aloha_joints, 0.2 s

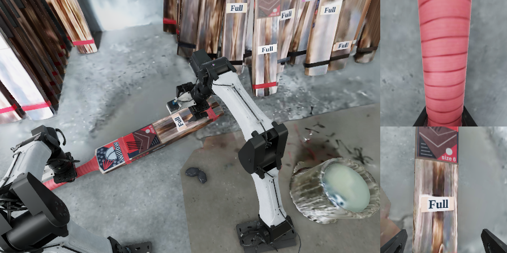R joints 17 133 135 -79 -26 -94, 450 -34 165, 7 48 -88, 91 33 26, 95. L joints 25 113 79 -58 -14 -84, 302 437 38, -14 20 -97, 94 32 -7, 33. Camera 65 10 783, 45 -7 -89, -16 -99 0
[0.434, 1.980, 1.387, -1.020, -0.238, -1.466, 0.35, 0.302, 2.316, 2.357, -1.378, -0.449, -1.634, 1.00]

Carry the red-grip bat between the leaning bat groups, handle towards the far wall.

[0.438, 1.928, 1.344, -0.944, -0.254, -1.523, 0.00, 0.304, 2.321, 2.377, -1.433, -0.442, -1.612, 1.00]
